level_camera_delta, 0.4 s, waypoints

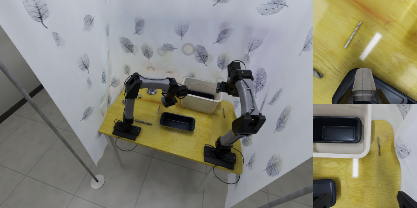R 445 688 738, 14 89 43, 96 -1 -29, 92. L 85 860 788, -9 96 27, 95 1 31, 32. Camera 998, 0 73 68, 100 0 0

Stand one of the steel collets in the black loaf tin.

R500500500 L575493436455520489468
